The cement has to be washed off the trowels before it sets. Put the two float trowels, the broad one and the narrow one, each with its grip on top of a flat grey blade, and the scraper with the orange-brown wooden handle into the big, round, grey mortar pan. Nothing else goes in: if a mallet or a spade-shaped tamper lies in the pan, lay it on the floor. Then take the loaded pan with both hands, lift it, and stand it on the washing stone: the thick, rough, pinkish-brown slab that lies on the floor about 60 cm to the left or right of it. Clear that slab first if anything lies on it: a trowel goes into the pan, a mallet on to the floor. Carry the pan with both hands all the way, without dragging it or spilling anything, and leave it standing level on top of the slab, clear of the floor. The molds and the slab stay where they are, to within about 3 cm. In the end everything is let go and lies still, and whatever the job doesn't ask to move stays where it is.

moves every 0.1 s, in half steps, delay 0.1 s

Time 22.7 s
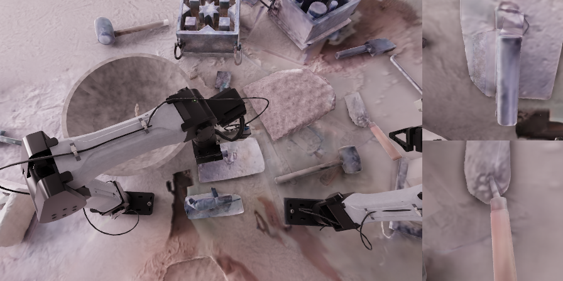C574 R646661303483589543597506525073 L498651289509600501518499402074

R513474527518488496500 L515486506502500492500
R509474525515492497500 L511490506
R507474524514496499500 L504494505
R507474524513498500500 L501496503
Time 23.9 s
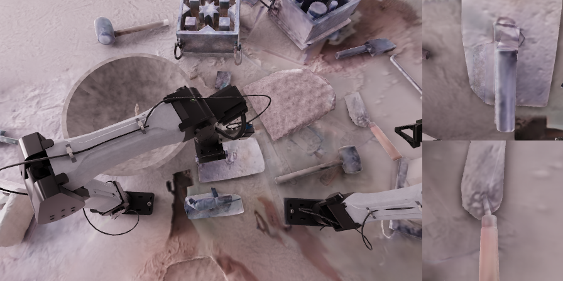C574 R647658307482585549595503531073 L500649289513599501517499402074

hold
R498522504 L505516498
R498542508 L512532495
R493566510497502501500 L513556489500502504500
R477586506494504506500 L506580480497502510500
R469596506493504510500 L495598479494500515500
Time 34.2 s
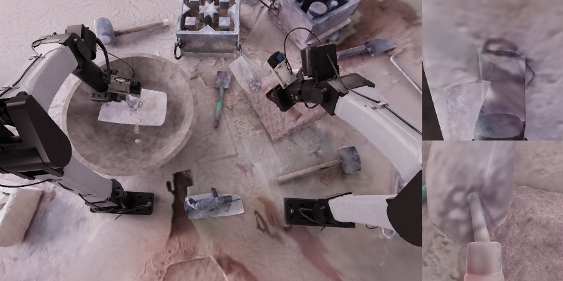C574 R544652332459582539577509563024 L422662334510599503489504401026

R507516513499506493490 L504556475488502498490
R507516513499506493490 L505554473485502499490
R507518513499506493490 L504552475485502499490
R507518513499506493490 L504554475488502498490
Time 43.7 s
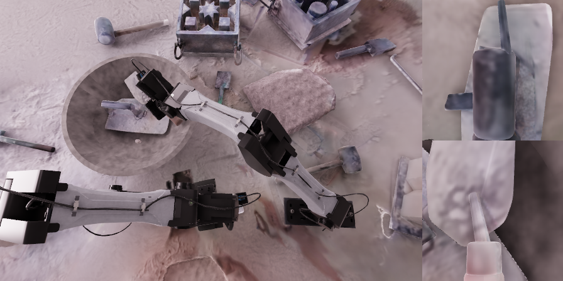C574 R451675335457583537571506570024 L499673249522597503517499401084

R503506499 L470528502501500512500
R499504497 L470528502501500512500
L471528503501500512500
L471528503501500512500
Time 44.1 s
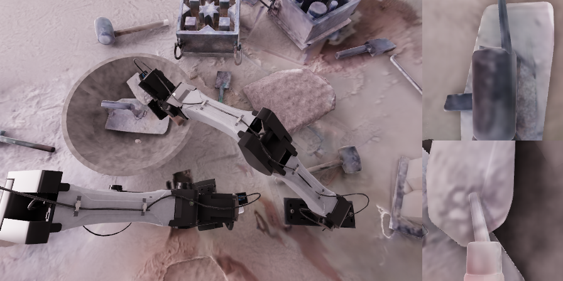C574 R452676335457583536571506570024 L499674249522598503517499401084

L477522501500500509500
L486512501
L495504502
hold
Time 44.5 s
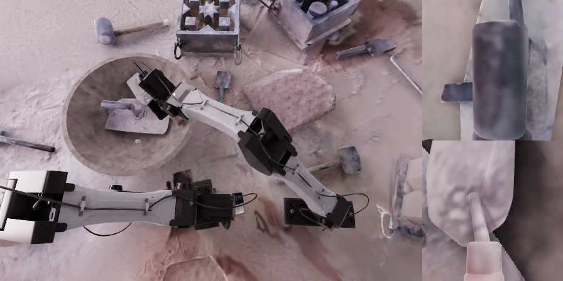C574 R452676335457583536571506570024 L496676249518598503517500401084

hold
hold
R500500500500500500522 L500500500500500500460
R500500500500500500522 L500500500500500500460
R500500500500500500517 L500500500500500500460
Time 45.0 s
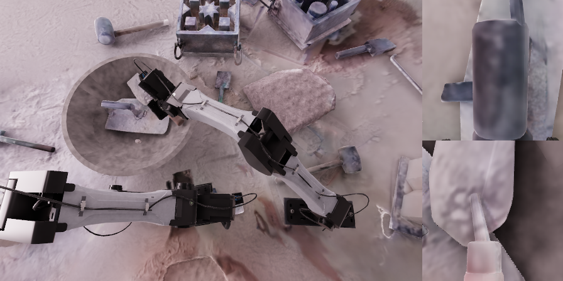C574 R452676335457583536571506570045 L496676249518598503517500401045

L500500500500500500460
L500500500500500500467
L500500500500500500466
L500500500500500500466
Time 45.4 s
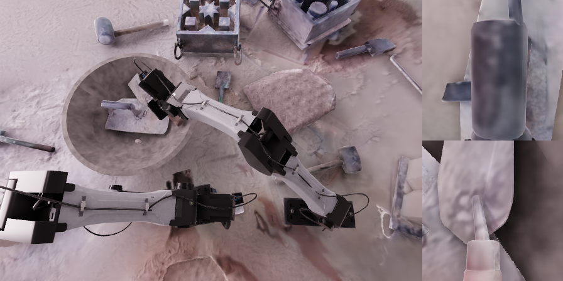C574 R452676335457583536571506570045 L496676249518598503517500401035

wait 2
R505482496 L500476500
R510464494 L500452500
R521432486499502502500 L501412503
R532400483500502504500 L512376507500500491490
R542364481498506512500 L517350516499500481490
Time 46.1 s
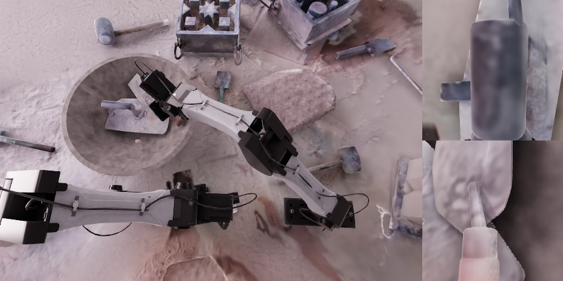C574 R455676333461586533571506570045 L490669249508600503517502401035

R547340484499510520500 L509344525500500479490
R546356490496512520500 L500368530499502481490
R544388494495512518500 L498390524500504484490
R531434494496508512500 L506428514499506486490
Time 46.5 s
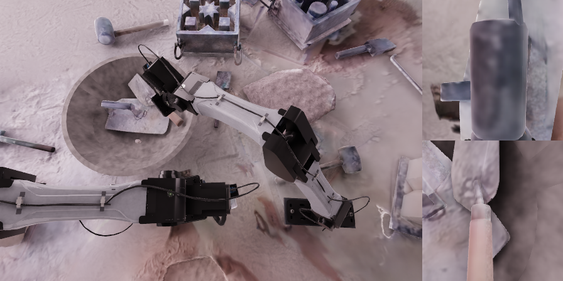C574 R462656331455583534573512567045 L488649254512599504519502402035

R520464492494506506500 L511452506499506486490
R511472492497504505500 L513466500498504487490
R509470496499504506500 L513468498498504487490
R508468498500502504500 L513468498498502487490
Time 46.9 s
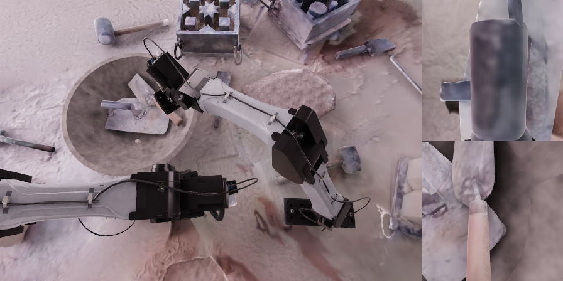C574 R463657330456584532574513566045 L488648255512599504518502402035

R507464499502502505500 L513468498498502487490
R504462500503502506500 L510472498498502490490
R504468502502502505500 L505484498
R502484501 L501494498
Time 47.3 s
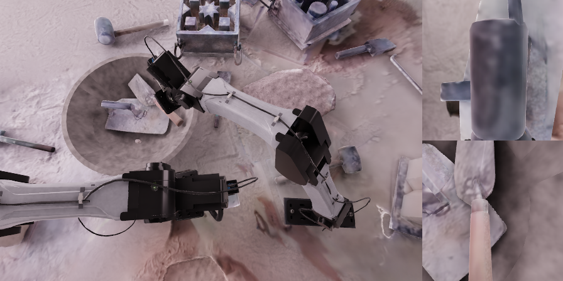C574 R463652330453582533574515566045 L490644255517598504517501401035

hold
R500508500
R500508500
R500506500
R500506500
R500506500
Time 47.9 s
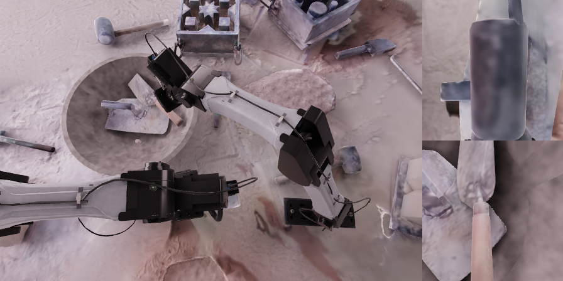C574 R464651330453582533574515566045 L490644254517598503516500401035

R499506502
R499506502
R499504502
R499504502
R513500500494506506500 L484500514
R527496501489512512500 L467500528503502499490
R544492498482518517507 L448502542
R551474498480522525507 L432514547503508504490
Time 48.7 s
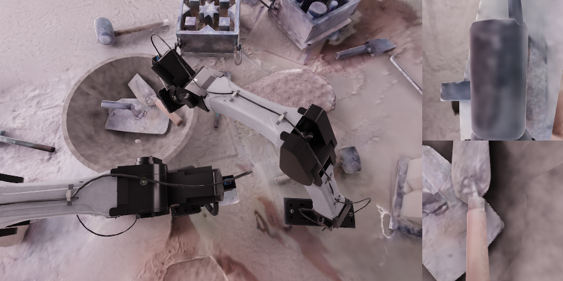C574 R468655331453583531577520561048 L487641259522597505519501402035

R550460495479524532508 L423524547502510508490
R550464491476524532505 L425526544502514508490
R550476488474524532508 L426526542501516507490
R549488485472524531506 L426526540501516507490
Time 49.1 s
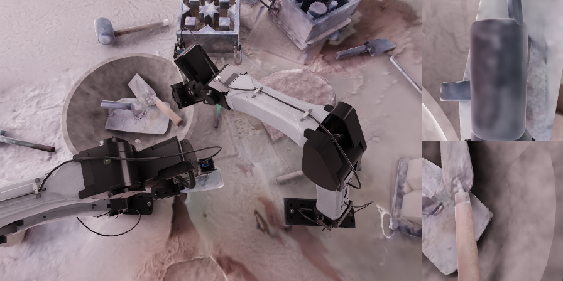C574 R477651332445578530580538547058 L475641269522597508520503402035

R549494485473524529509 L427524538500518509490
R548496487473524529507 L430524538498520508490
R548498487472524531511 L432526538499520506490
R548502487472522531508 L433526537497522505490
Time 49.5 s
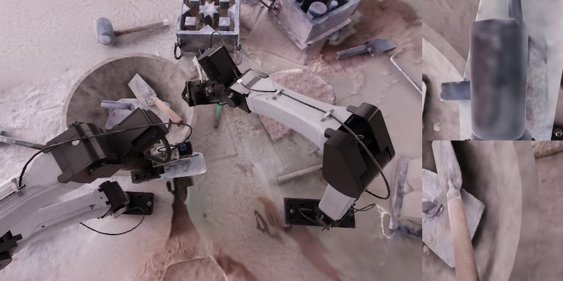C574 R485653332438573529579554530071 L463641278521597510520506402035

R546504486474520527509 L435526533497524505490
R542506486475520525506 L437524532496524503490
R524498485483512518500 L440524532496526503490
R509492487489506512500 L442524532495526502490
